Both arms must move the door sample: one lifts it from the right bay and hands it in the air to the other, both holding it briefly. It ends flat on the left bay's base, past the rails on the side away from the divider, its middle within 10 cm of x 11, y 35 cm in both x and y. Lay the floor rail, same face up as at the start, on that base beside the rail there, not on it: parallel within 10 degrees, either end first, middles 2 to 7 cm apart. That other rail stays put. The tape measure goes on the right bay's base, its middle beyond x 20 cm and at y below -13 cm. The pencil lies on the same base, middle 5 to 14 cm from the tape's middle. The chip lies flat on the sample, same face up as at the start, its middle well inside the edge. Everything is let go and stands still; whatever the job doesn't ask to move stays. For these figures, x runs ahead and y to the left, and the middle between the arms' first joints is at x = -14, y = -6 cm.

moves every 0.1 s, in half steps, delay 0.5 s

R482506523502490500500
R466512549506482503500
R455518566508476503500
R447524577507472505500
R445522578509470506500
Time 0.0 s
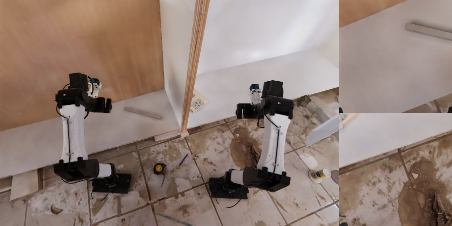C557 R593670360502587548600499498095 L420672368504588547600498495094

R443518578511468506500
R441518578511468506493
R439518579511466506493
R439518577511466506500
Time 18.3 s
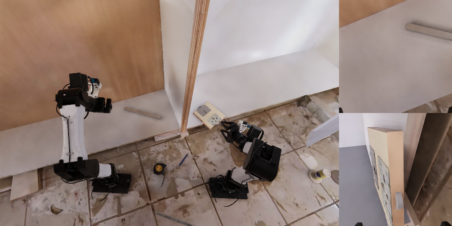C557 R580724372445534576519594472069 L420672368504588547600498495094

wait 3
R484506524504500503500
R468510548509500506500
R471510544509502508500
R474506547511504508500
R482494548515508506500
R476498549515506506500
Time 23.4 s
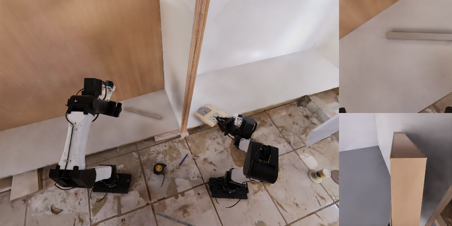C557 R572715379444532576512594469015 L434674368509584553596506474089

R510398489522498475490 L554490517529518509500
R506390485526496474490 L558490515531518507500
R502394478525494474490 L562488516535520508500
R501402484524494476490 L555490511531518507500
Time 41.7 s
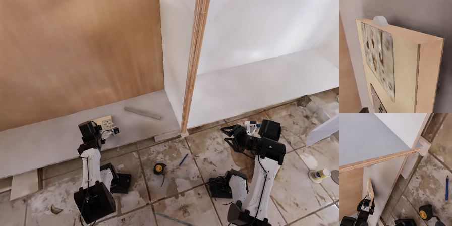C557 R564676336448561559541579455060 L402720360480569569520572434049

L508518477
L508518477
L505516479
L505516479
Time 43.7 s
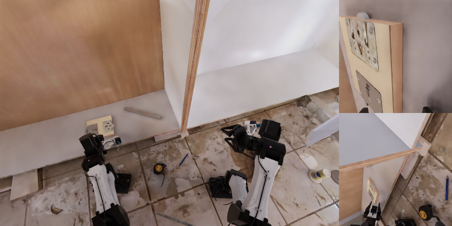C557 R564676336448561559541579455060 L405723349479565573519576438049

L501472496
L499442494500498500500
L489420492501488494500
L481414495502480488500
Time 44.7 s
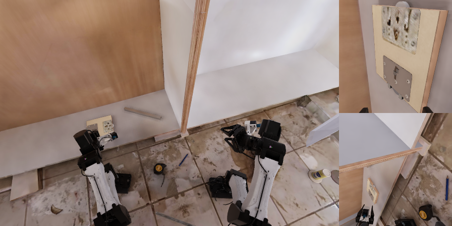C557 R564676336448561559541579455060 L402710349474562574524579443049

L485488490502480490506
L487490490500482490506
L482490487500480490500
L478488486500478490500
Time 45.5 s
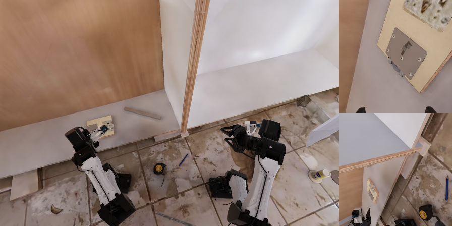C557 R564676336448561559541579455060 L394707346465566567553573457054

L495490493
L495490495
L497490495
L496492497
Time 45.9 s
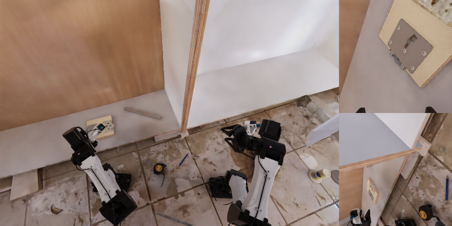C557 R564676336448561559541579455060 L392707345463566565560570462054

L496496497
hold
L488500488501484492500
L475498480504470486500
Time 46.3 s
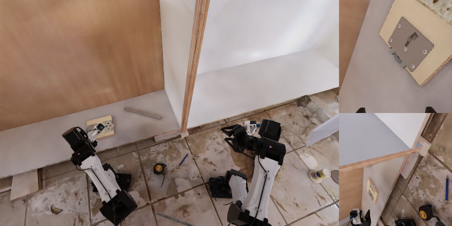C557 R564676336448561559541579455060 L392706345462567564561570463054

L466500472507458481500
L465502468510454477500
L467504466510452475500
L469504465510452475500
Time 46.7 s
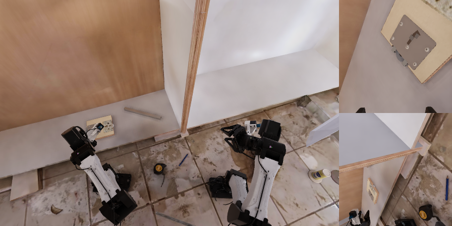C557 R564676336448561559541579455060 L391705344461567563562570464054

L471504467512452478506
L471506465512452478506
L473508463512450478505
L474506461512450478500
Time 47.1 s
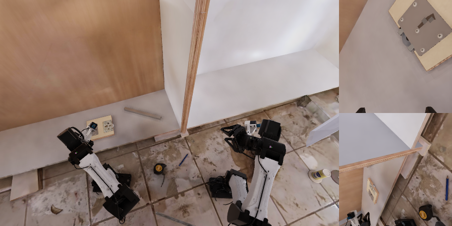C557 R564676336448561559541579455060 L386706340455569556574565479054

L474508461512450478500
L474508459511450480500
L478510460511450480500
L480510460511450480500
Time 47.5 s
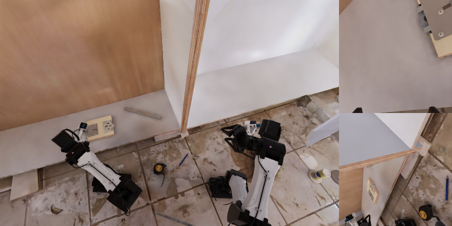C557 R564676336448561559541579455060 L381706334450573547583556502060

L480510460511450482505
L478508458511450482505
L481510456513450482500
L483510457513450482500
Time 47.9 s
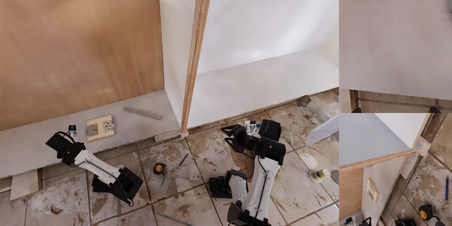C557 R564676336448561559541579455060 L377708327447577537585545527062

L485510457513450482500
L486510459513450484500
L487510457511450483500
L489512458511450483500
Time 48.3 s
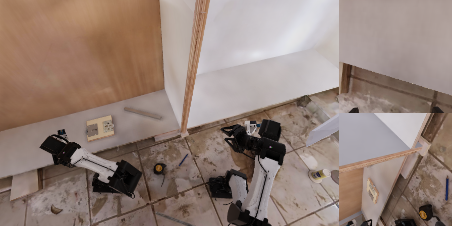C557 R564676336448561559541579455060 L374710321447581527579535551066

L489512456511450483506
L489512456513448484506
L491512456512448486505
L493512456510448485500
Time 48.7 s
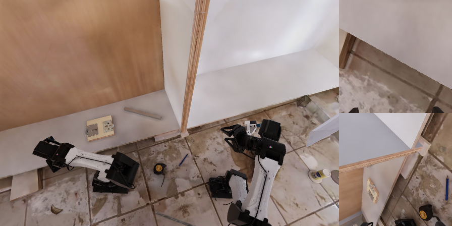C557 R564676336448561559541579455060 L371711314449584518565524572066

L495512457510450485500
L495514455510450485500
L497514453510448485500
L499514455510448485500
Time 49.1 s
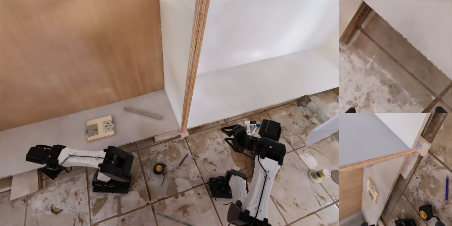C557 R564676336448561559541579455060 L368714307455589509545514588072

L499514455510448485505
L499516455510448485505
L501516454510448485500
L503516456510448485500
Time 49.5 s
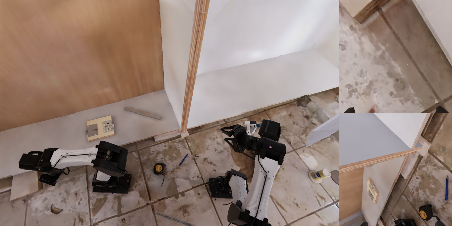C557 R564676336448561559541579455060 L367716300461592503521506598073

L505518456508448485500
L505518456508448485500
L507520455508448485500
L507520455508448485500
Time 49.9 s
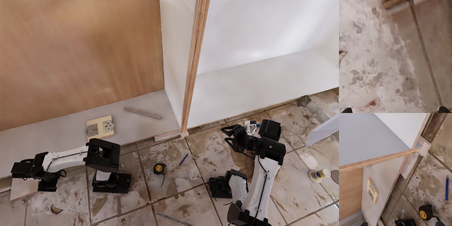C557 R564676336448561559541579455060 L366718293467595498494500600078

L509520455510448485506
L509520457511448483506
L511522457511448483505
L511524459511448483500
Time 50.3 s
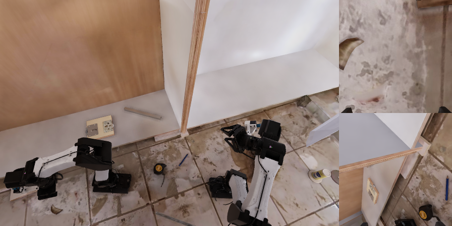C557 R564676336448561559541579455060 L365721286475597495467496594078

L513526459511448483500
L512526461511448483500
L512530463511448483500
L511534467509452483500
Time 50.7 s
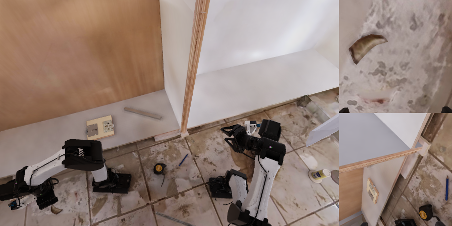C557 R564676336448561559541579455060 L364723278483598495442495582084

L513528480508464487500
L512528488506476489500
L511524494503484492500
L507526495503488492500
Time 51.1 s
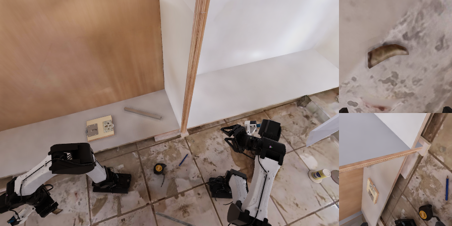C557 R564676336448561559541579455060 L363727271490599496422495563085

L507526495503490494500
L509526497503492494500
L511526498503492494500
L512528500503494492500
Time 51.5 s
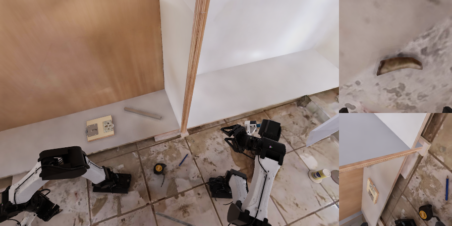C557 R564676336448561559541579455060 L363731267496600498412498547085

L516528503503494492500
L517524505503496492500
L519518505503498492500
L521518507503500492500
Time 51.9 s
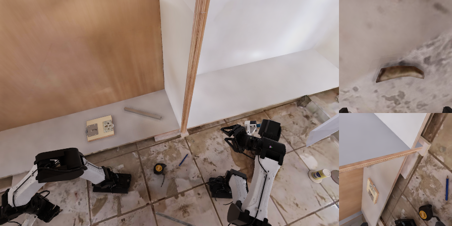C557 R564676336448561559541579455060 L363734265497600498410498543085

L523518508506500491500
L519514507503500492500
L513508506503500494500
L507502505
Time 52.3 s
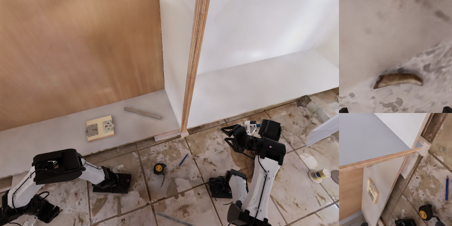C557 R564676336448561559541579455060 L362735265496600498409497540085

L506500503
L504500503
hold
hold
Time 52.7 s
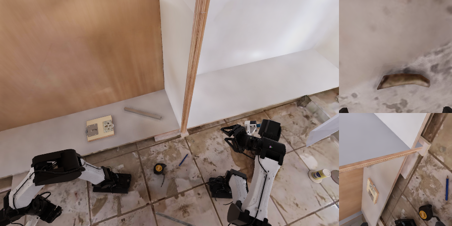C557 R564676336448561559541579455060 L363737265498600499408499540085

hold
hold
hold
L486520500500508500500
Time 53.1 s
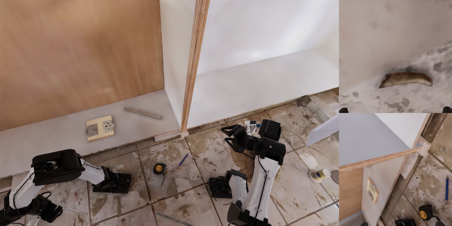C557 R564676336448561559541579455060 L364737265499600500408500540085

L472540500500514500500
L472550500500514500500
L476546498497510504500
L480532497497506508500
L483524495497504508500
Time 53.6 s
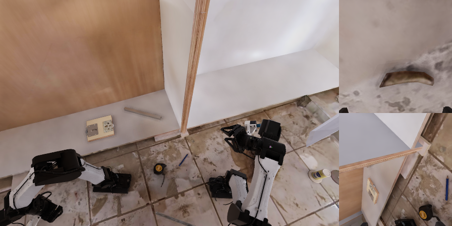C557 R564676336448561559541579455060 L364737265500600500408500540085

L484520497497504508500
L488518498497504506500
L492514501497504506500
L493514503497504504500
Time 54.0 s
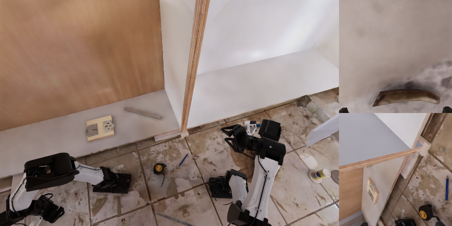C557 R564676336448561559541579455060 L363745266503600502410502543085

L495514503497504504495
L495514503498504502495
L495514503500504502494
L495514503500504502494
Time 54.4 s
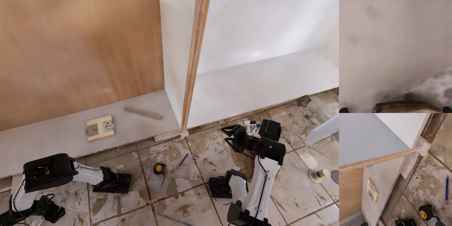C557 R564676336448561559541579455060 L363747265502600501410501543085

L497514504500504502494
L497514504500504502494
L497514506500504502494
L497514506500504502494
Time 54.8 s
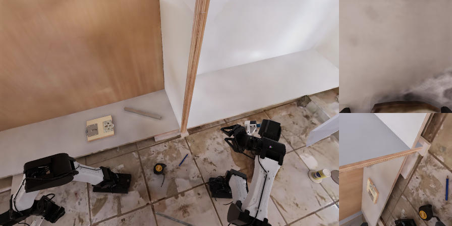C557 R564676336448561559541579455060 L363747265501600500410501543080

L497514506500504502494
L497514506502504500494
L497514506502504500494
L497514506502504500494
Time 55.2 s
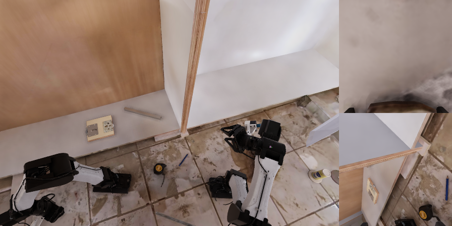C557 R564676336448561559541579455060 L363747265501600500410501543072

L497514506502504500495
L497514506502504500495
L493496505502504500507
L491480503
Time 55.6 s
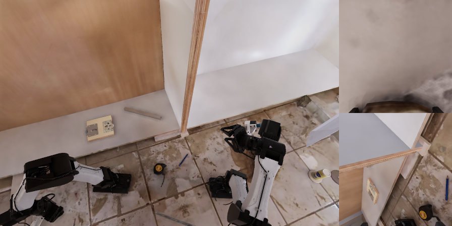C557 R564676336448561559541579455060 L363747265501600499410501543065

L489448502
L488416502
L486422500
L489440502499502506500
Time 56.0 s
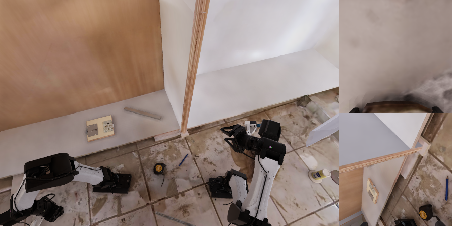C557 R564676336448561559541579455060 L363747265501600499410501543065

L497464506
L497476506
L493476503
L489476502499502506500
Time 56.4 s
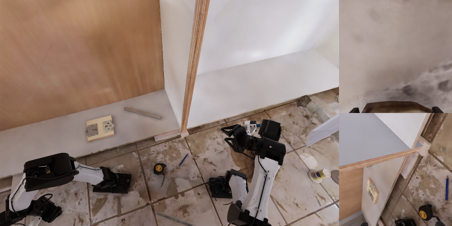C557 R564676336448561559541579455060 L362743265502600500410502544065

L488478500499502506500
L488482500499502506500
L492490499
L498496500
